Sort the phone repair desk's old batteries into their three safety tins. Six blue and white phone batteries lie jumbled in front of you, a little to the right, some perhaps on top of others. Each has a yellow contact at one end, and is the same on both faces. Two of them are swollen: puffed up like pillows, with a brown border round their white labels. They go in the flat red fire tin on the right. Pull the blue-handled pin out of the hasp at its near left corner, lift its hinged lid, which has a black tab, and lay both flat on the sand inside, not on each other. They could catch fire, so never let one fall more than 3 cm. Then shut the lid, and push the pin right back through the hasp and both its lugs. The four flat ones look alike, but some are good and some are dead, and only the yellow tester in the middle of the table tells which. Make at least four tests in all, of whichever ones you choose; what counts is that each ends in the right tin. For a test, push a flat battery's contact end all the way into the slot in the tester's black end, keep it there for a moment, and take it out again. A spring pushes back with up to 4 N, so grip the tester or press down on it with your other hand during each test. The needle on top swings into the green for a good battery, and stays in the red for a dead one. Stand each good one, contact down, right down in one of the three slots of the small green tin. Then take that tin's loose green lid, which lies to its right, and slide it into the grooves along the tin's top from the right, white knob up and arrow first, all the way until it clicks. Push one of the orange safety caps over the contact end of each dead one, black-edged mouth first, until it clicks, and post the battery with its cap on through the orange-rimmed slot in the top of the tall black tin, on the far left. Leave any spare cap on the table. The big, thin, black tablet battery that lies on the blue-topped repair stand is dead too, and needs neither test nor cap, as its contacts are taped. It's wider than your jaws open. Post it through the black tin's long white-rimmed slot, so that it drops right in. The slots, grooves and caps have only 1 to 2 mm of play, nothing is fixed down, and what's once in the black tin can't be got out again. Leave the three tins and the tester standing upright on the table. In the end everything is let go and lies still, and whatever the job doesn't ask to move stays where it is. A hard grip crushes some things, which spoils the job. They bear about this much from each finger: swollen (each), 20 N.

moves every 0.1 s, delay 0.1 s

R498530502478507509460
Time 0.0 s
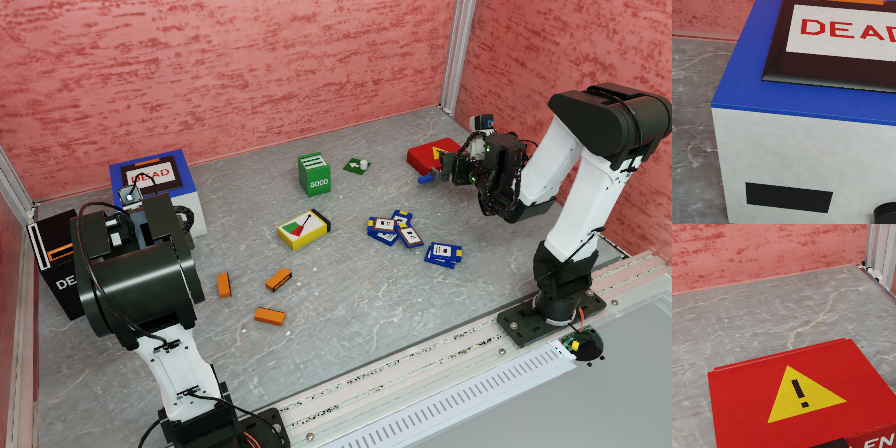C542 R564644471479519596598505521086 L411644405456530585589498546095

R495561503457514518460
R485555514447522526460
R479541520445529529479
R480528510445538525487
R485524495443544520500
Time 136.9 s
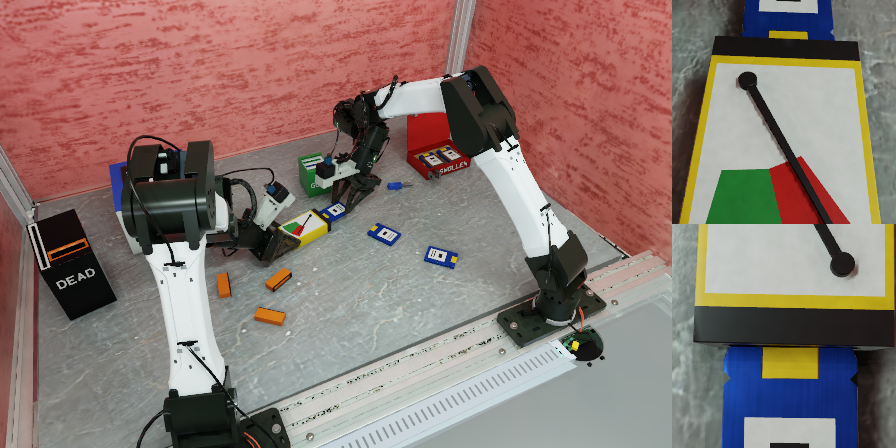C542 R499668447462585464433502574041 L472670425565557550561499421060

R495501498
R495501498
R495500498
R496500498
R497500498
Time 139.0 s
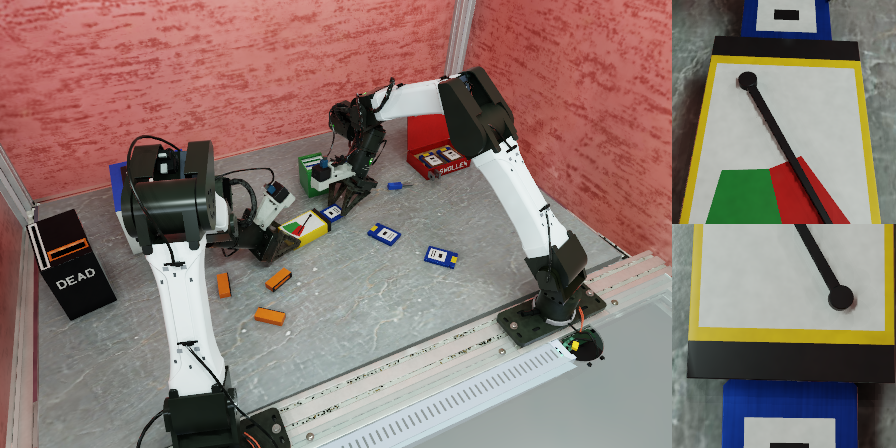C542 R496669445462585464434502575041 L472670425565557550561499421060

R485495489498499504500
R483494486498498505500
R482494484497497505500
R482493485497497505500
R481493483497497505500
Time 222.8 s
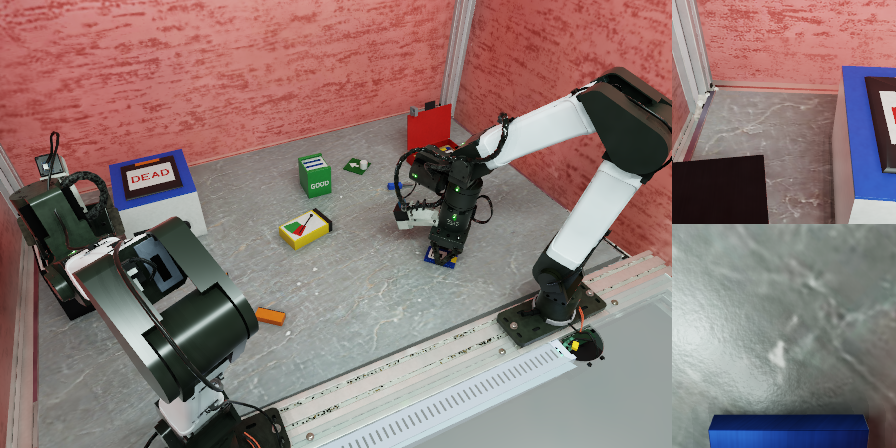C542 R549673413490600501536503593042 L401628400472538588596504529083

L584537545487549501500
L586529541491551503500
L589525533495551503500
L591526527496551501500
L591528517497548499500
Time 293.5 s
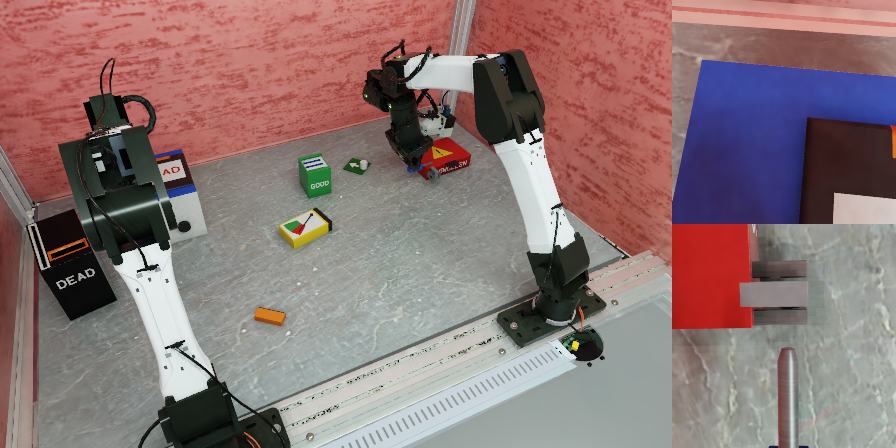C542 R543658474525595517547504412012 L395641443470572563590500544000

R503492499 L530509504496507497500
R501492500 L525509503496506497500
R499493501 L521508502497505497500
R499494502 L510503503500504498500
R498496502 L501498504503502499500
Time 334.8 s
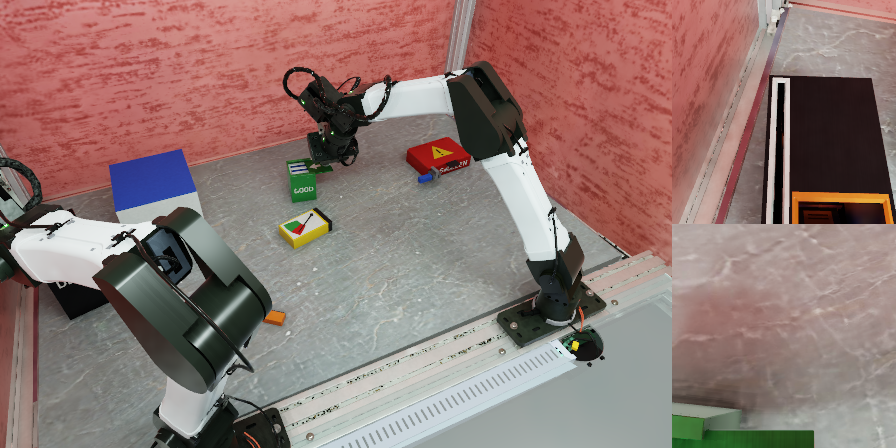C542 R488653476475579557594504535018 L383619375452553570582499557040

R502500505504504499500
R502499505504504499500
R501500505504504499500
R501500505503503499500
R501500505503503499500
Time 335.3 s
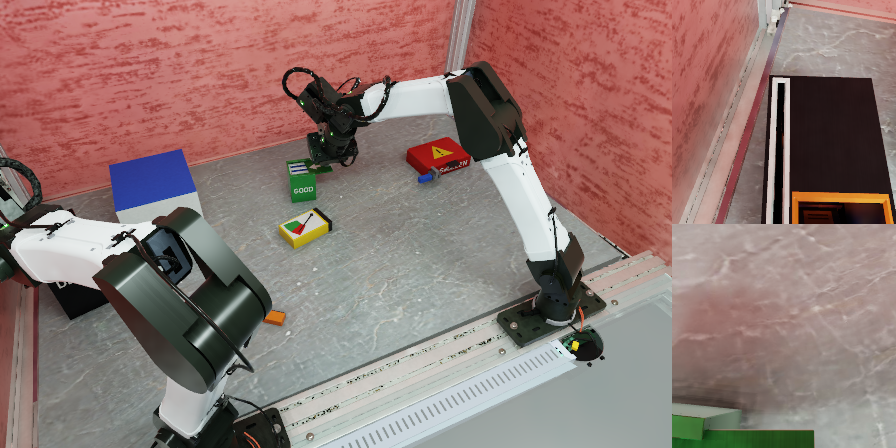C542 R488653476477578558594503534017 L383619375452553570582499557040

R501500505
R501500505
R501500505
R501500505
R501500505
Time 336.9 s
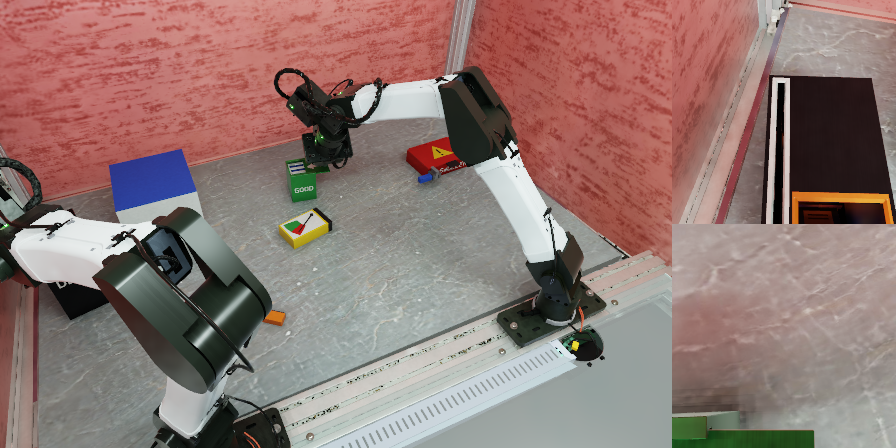C542 R486652476484577561597501525017 L383619375452553570582499557040

R483501493500498502500
R485501493500498502500
R486501493499498502500
R487501493499497503500
R488501493499497503500
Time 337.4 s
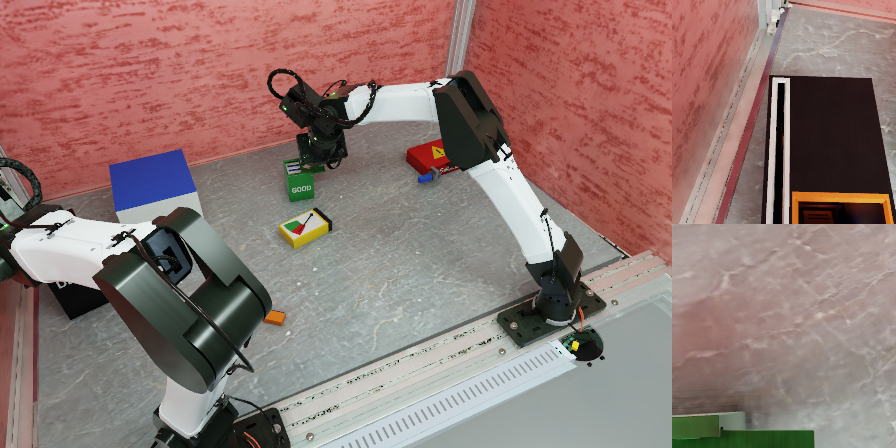C542 R484652476484577562597500524018 L383619375452553570582499557040

R491501493499497502500
R491501493499497502500
R491501493499497503500
R491501493499497503500
R491501493499497502500
R493501494499498502500
R496501495
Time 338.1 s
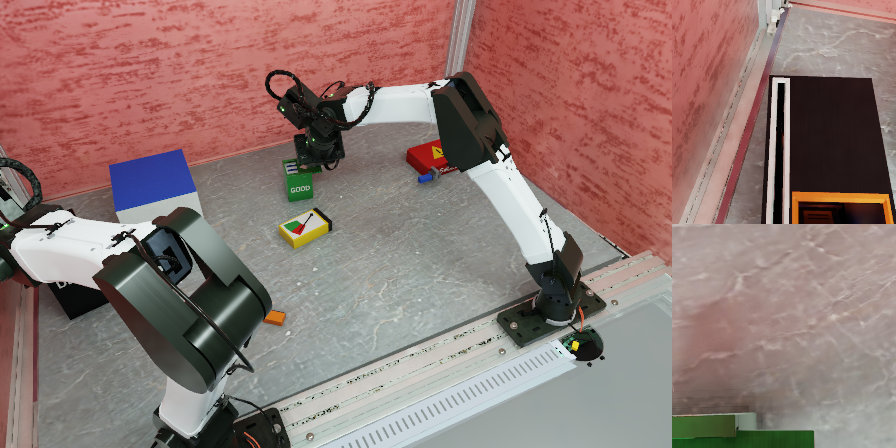C542 R482652475482576562597502526018 L383619375452553570582499557040

R500500498
hold
hold
R501500499499500500533
R501500499499500500533
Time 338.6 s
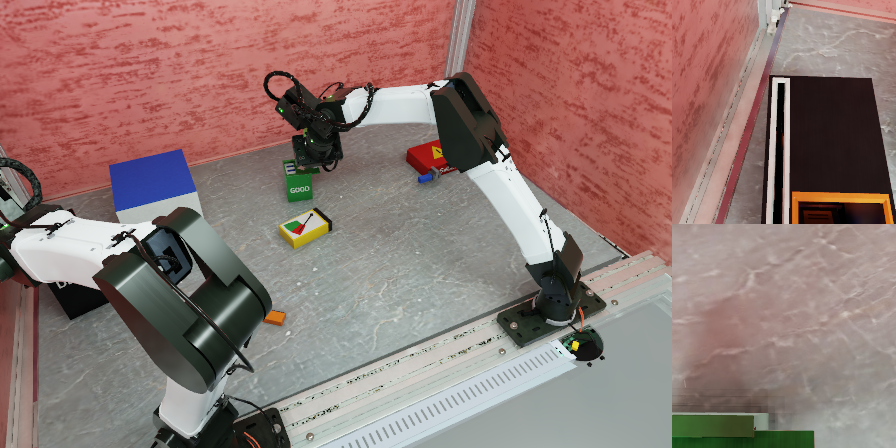C542 R481653474481577560596503527029 L383619375452553570582499557040

R503498500500500499521
R506498501500501498500
R508494500499501497500
R510490499498502496500
R508479497499503498500
R506469498501505499500
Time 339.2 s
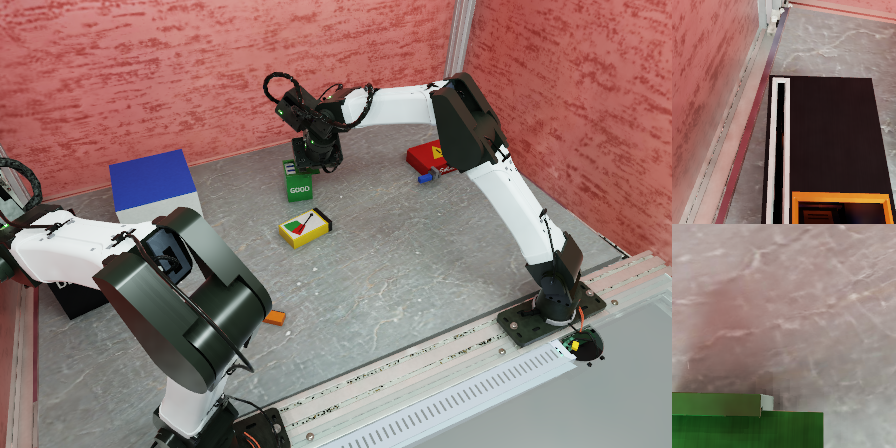C542 R482654472482580558596501527049 L383619375452553570582499557040

R498467488503505501500
R491466479504504502500
R488470473504503502500
R487467473506503503500
R490464486507504504500
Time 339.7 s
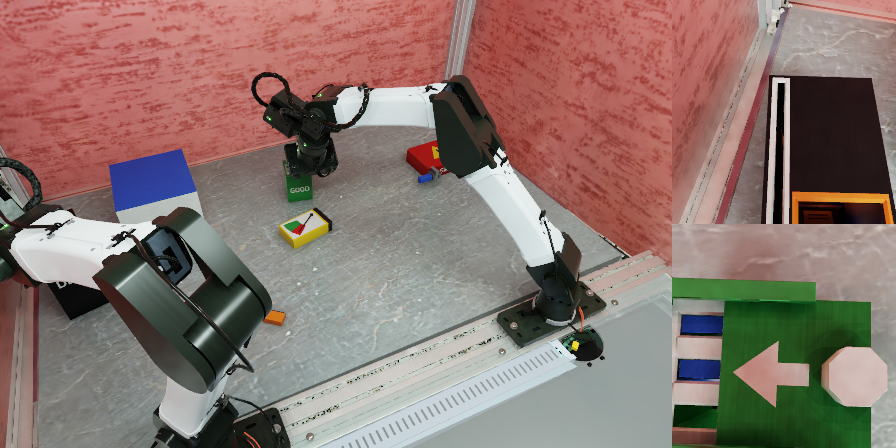C542 R477652458483583553596500529049 L383619375452553570582499557040

R494465497508504505500
R499465508509505505500
R502469514509505504500
R503469515509505504500
R503469515508505504500
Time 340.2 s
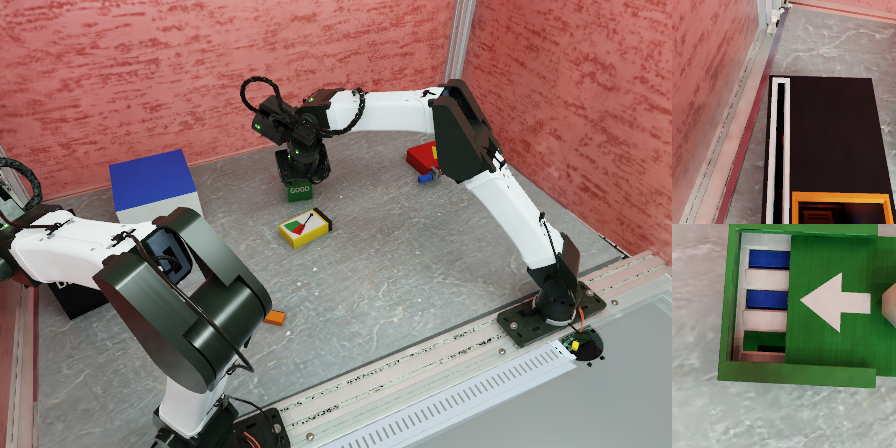C542 R475651454483583553595500530049 L383619375452553570582499557040

R502469515508505505500
R502469515508505505500
R501472514508504504500
R502476511506503504500
R501481507504502503500
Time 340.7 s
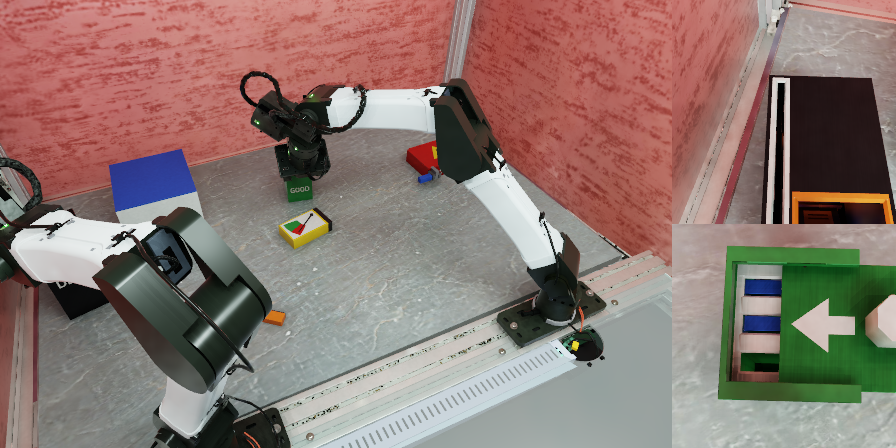C542 R475647456483580558596501527049 L383619375452553570582499557040

R501486503502501503500
R500491502
R500496501
hold
R500503501
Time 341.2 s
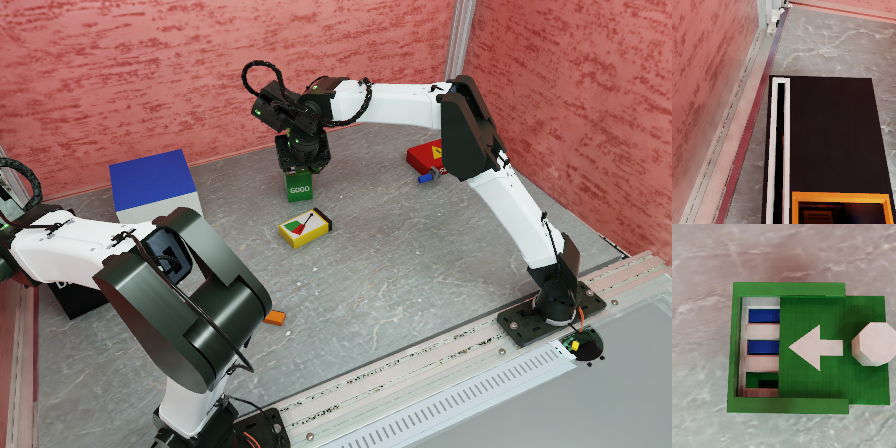C542 R475642456482578560596502526049 L383619375452553570582499557040

R500504501
R500504500
R499504500
R499504499
R500504498
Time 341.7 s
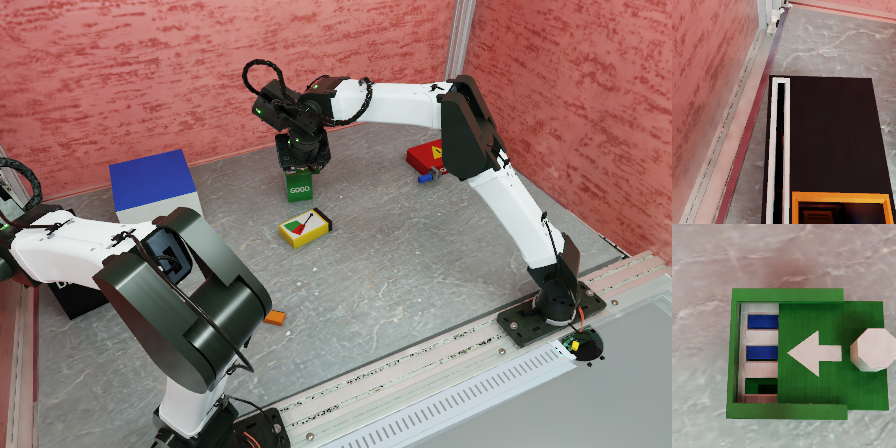C542 R475642457481578560596503526049 L383619375452553570582499557040

R500504498
R500504498
R500504499
R500504498
R500504498
R500503499
R500503499
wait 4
R499501500500499499540
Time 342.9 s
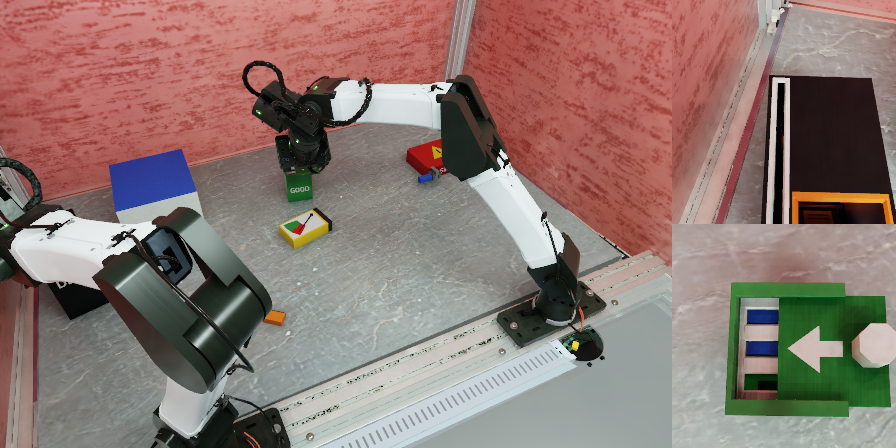C542 R475643457481578559596503526049 L383619375452553570582499557040

R499501500500499499540
R500503505500499499526
R500504510500499499505
R500507519
R500510527500500498500
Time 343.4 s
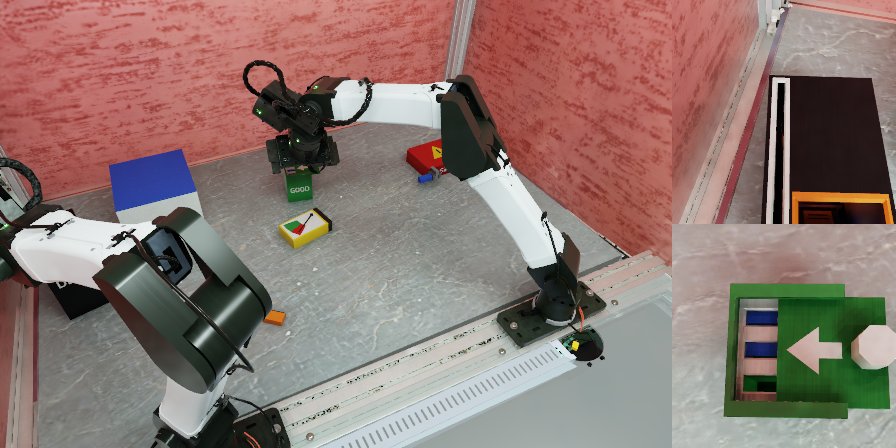C542 R476643458481579559596503526093 L383619375452553570582499557040

R496512533500500499500
R494515535501501499500
R495518528500500499500
R495518521500500499500
R496519512
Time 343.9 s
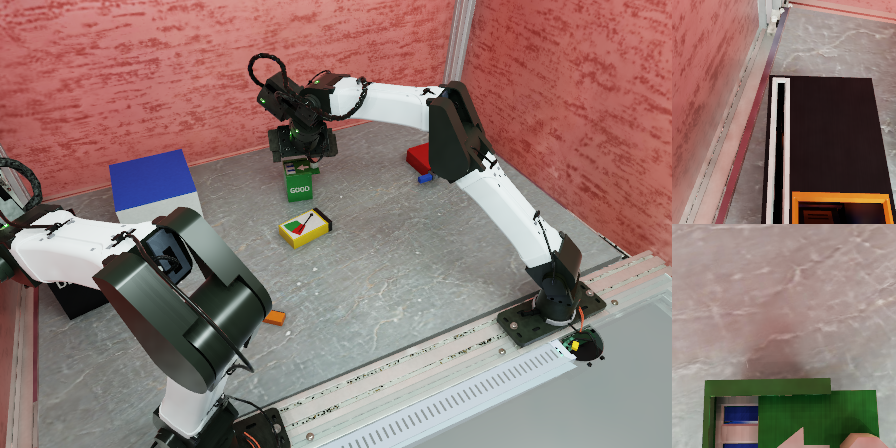C542 R475646470482577561597504523093 L383619375452553570582499557040

R495518507
R495520505
R497524504
R499527503499498497500
R501527503499499497500
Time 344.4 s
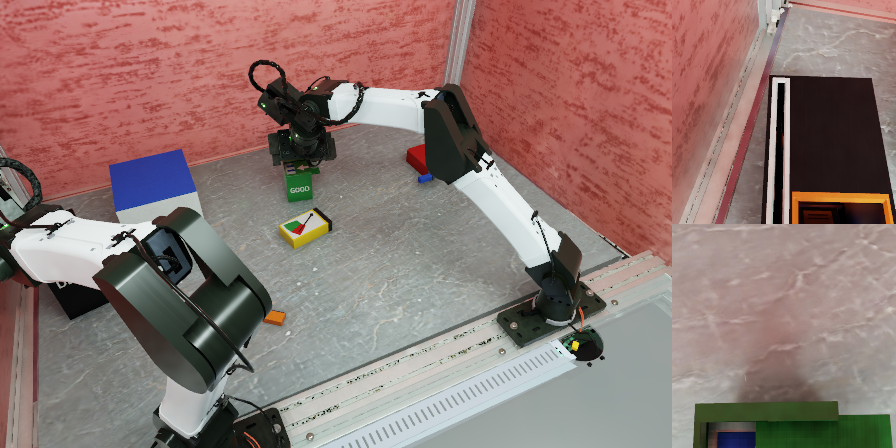C542 R474650471481577561597505524093 L383619375452553570582499557040

R501522503499499497500
R501520503
R500516503
R501515503
R501515503
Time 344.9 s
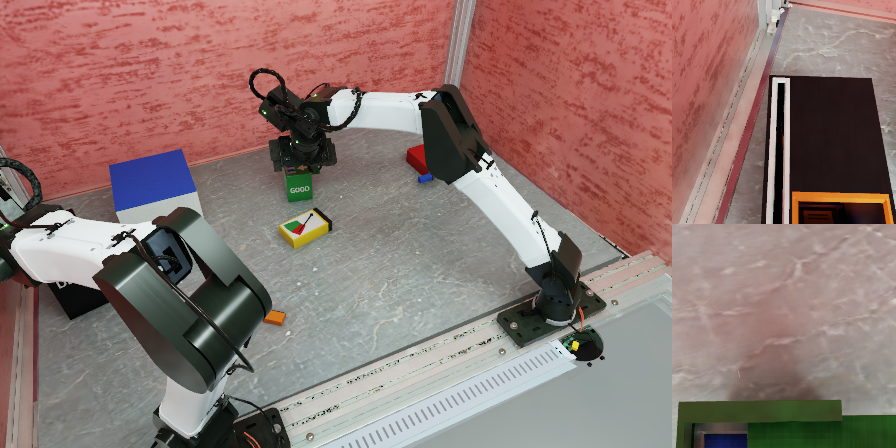C542 R474652472481577561597505524093 L383619375452553570582499557040

R501515503499499497500
R501515502499499497500
R501514502
R501510501
R500504500
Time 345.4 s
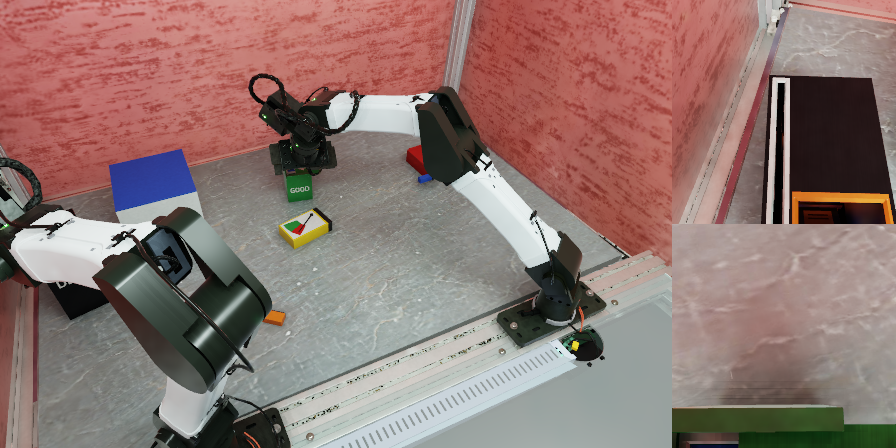C542 R474656472483578560597502525093 L383619375452553570582499557040

hold
hold
hold
R500499500500500500495
R500499500500500500495
R500499500500500500492
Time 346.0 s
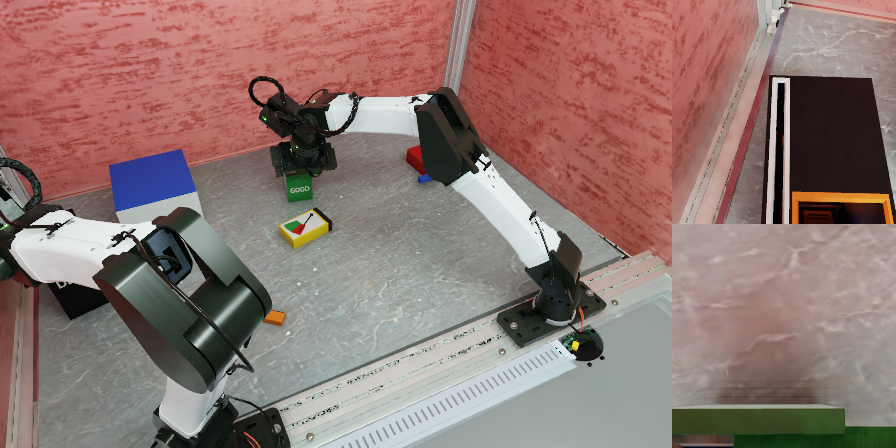C542 R474656472483578560597502525089 L383619375452553570582499557040

R500499500500500500492
R500499500500500500492
R500499500500500500492
R501499500500501500492
R502499500501501500492
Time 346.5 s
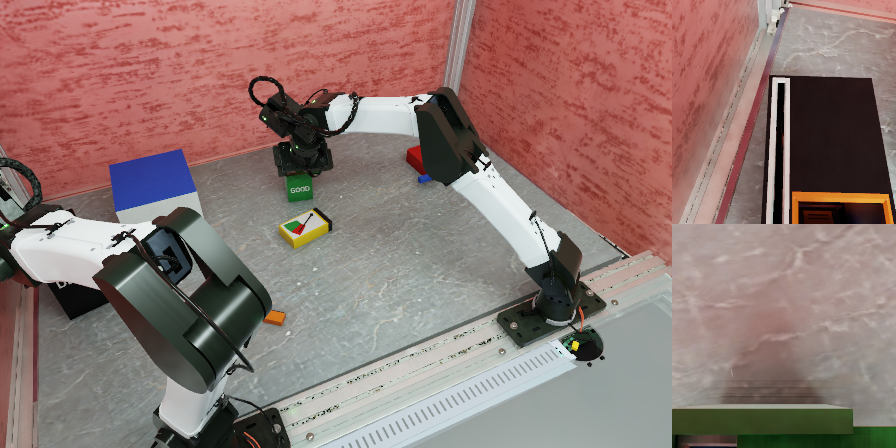C542 R474656472482578559597503525073 L383619375452553570582499557040

R502499500501501499492
R502499500501501499492
R503499500500501499492
R503499500500501499492
R503499500500501499492
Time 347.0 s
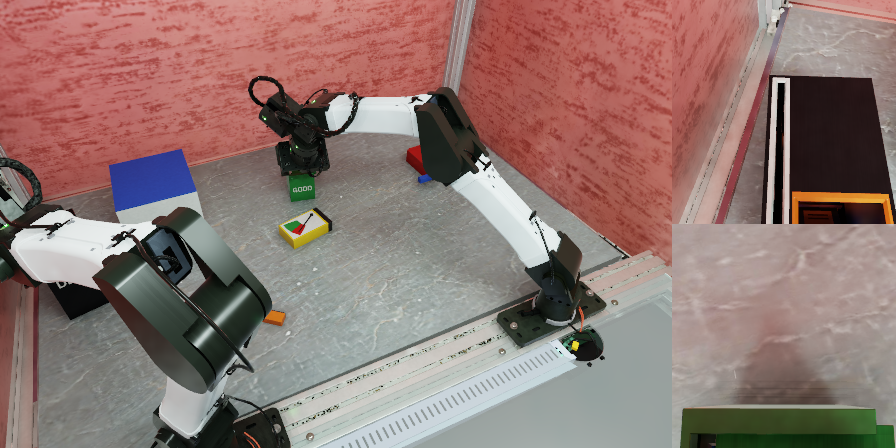C542 R474656472482578560597504525061 L383619375452553570582499557040

R503499500500501499492
R502499500500500499492
R502499500500500499495
R502499500500500499495
R502499500500500499506
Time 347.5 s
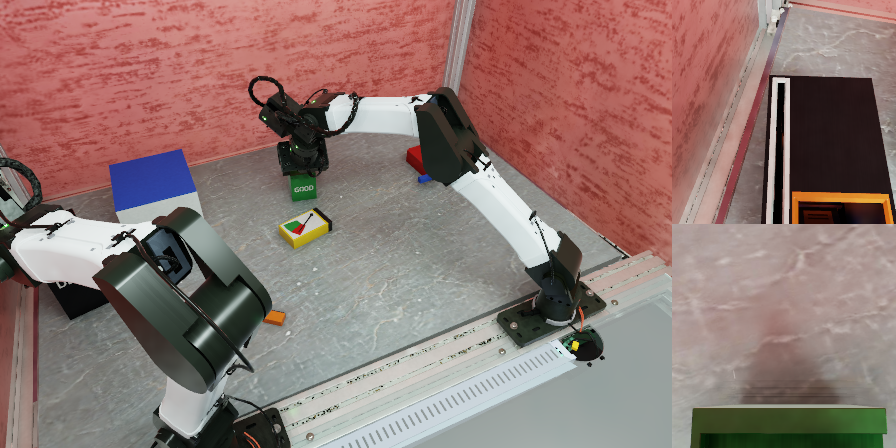C542 R474656472482578560597503525058 L383619375452553570582499557040

R502499500
R502499500
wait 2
R494494502502496502500
R486488504503491504500
R494489506502487503500
R503490507502483503500
R515492509501485503500
R525494510500488501500
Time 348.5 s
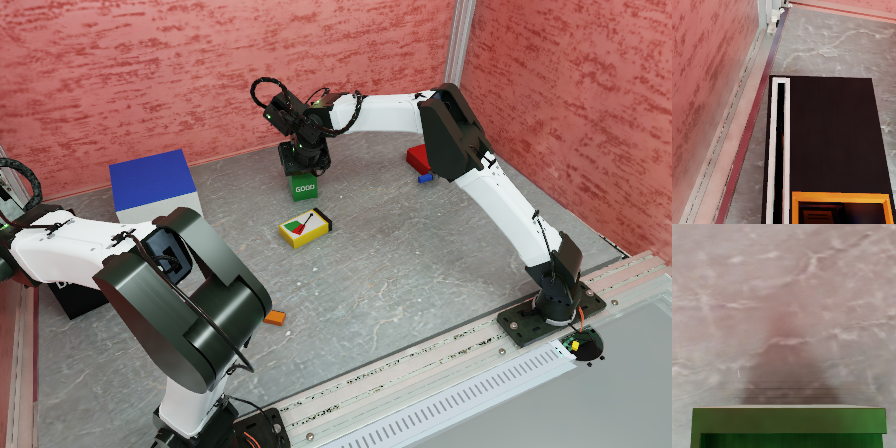C542 R476656473476578558594502535058 L383619375452553570582499557040

R517496509500491501500
R508498506500494502500
R499499502501495503500
R497501500501496502500
R497500500500496502500
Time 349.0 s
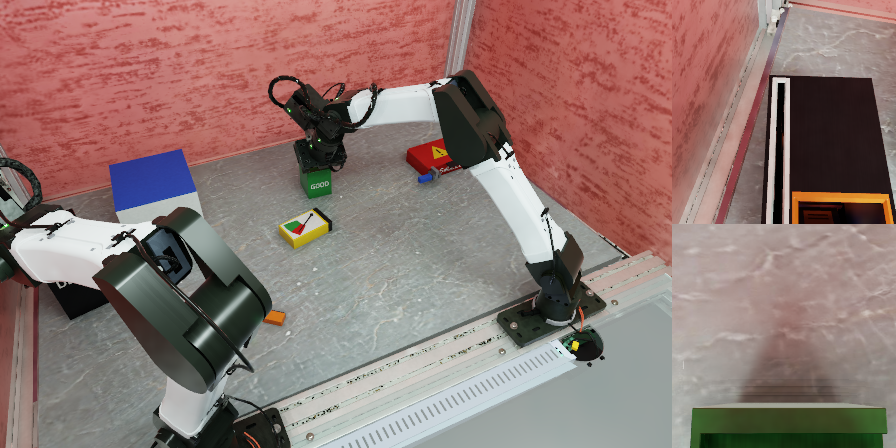C542 R482656475475579556592501539058 L383619375452553570582499557040

R497500500500496502500
R497500500500497502500
R497500500500497502500
R497500500500497502500
R497500500500497502500
R497500500500497502500
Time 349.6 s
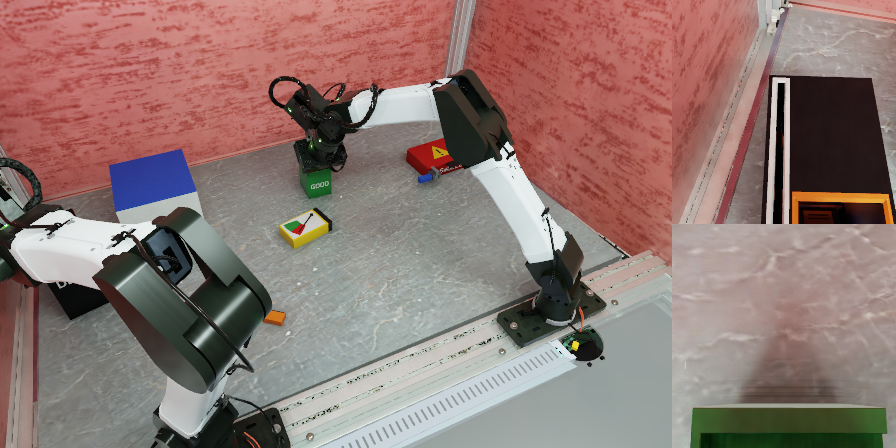C542 R481656475474578556591501541058 L383619375452553570582499557040

R498500499
R498500499
R498500499
R498500499
hold
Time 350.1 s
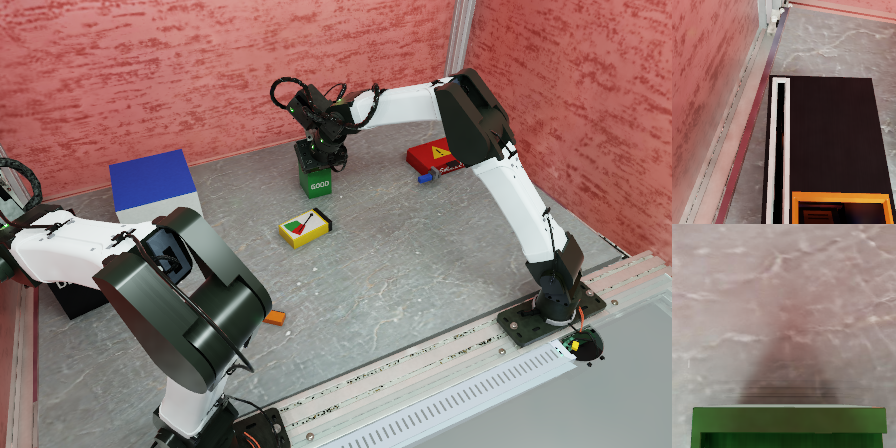C542 R481656475473578556591501542058 L383619375452553570582499557040

R498500499499501502520
R498500500499501502520
R499500499499501500513
R500499498
R502495497499501498500
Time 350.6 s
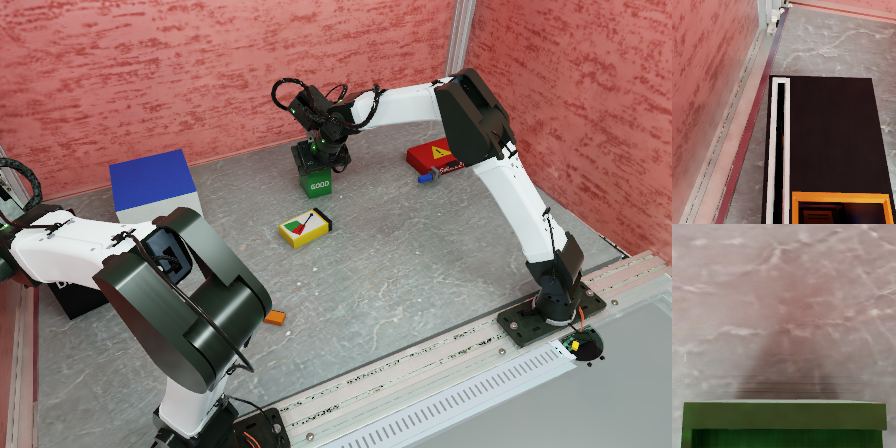C542 R482657474473579554590502543077 L383619375452553570582499557040

R503491496498501497500
R503480496
R499467499
R493455504503502504500
R489448508506503507500
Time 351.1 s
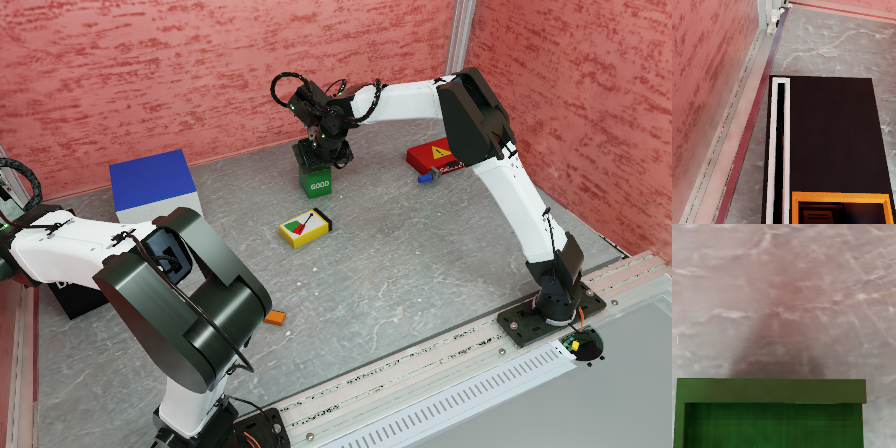C542 R483653474475581553590500543077 L383619375452553570582499557040

R497455492505503507500
R506464474504503504500
R516471460502502502500
R514469454503500502500
R508470463504500503500
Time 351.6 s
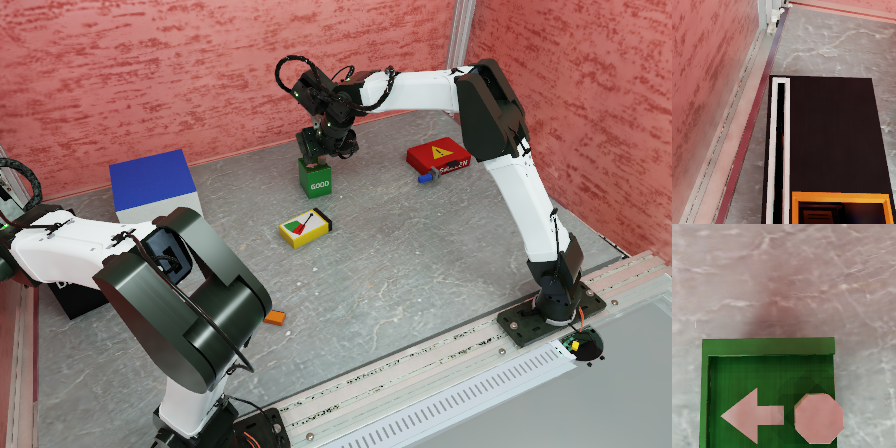C542 R487645465474581552591502542077 L383619375452553570582499557040

R504473476505501503500
R501480491505502503500
R500486497504502502500
R499487499504502502500
R497485500504502503500
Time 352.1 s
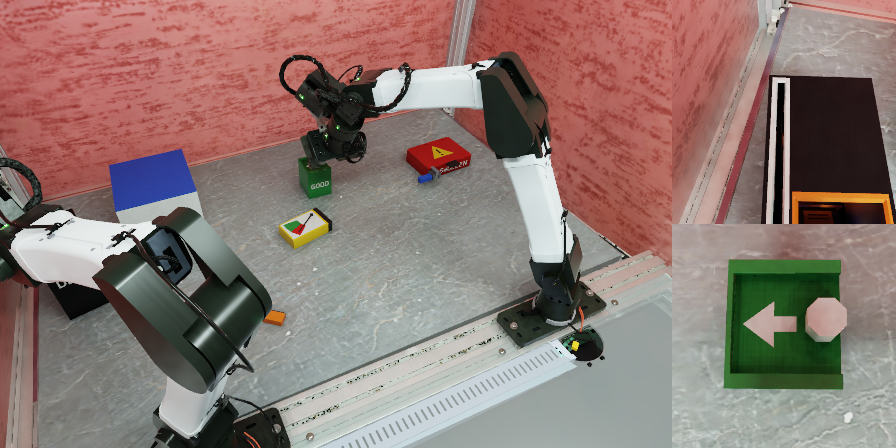C542 R489642459473581552590502543077 L383619375452553570582499557040

R497485500504502503500
R497485500504502503500
R497486500504501503500
R497487500503501503500
R498491501502501502500
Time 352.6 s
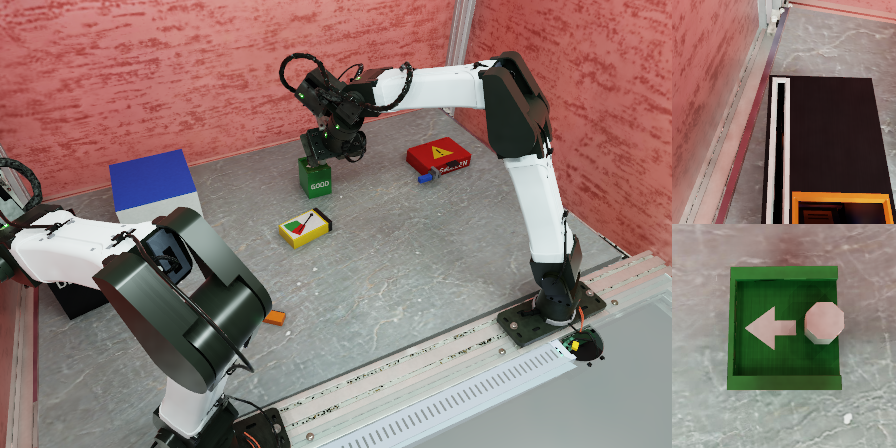C542 R489639459472579555591503542077 L383619375452553570582499557040

R499497501
hold
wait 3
R498501500
hold
R499502500
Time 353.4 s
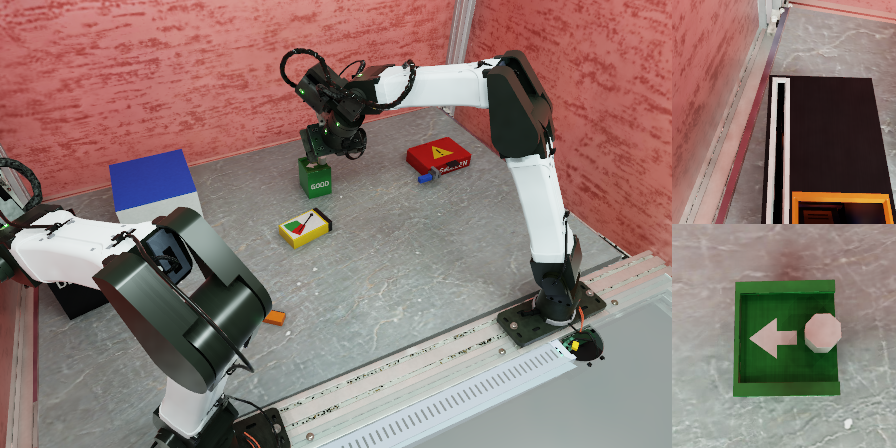C542 R488637459472578556591503541077 L383619375452553570582499557040

R500503500
R500504500
R500504500
R500504500
R501505500
R501505500
R501505500
R501505500
R501504499
R501504500
R501504499
R501503499
R501502500
hold
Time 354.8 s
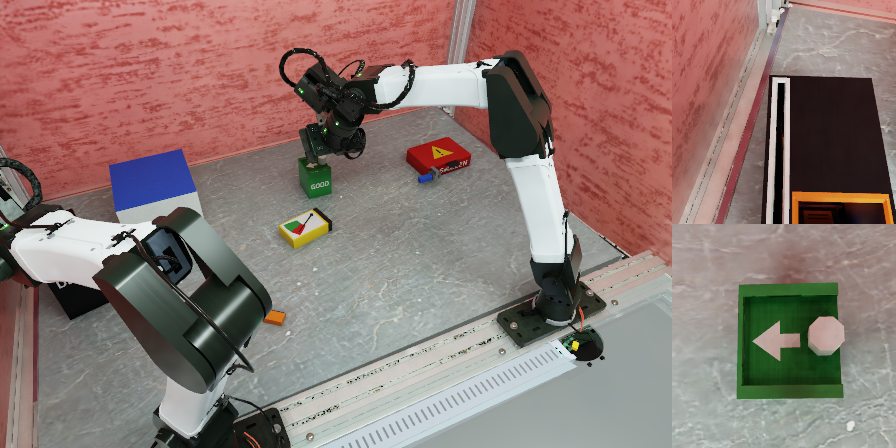C542 R488637459472578556591503541077 L383619375452553570582499557040

hold
hold
hold
hold
hold
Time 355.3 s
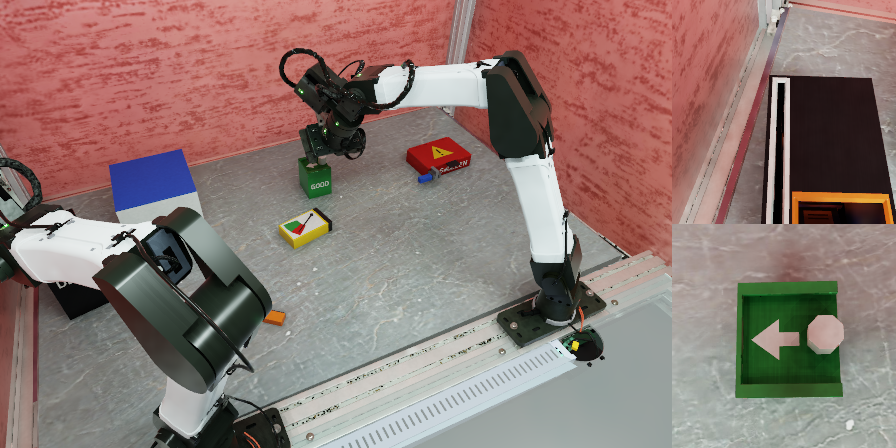C542 R488638459472578556591503541077 L383619375452553570582499557040

done
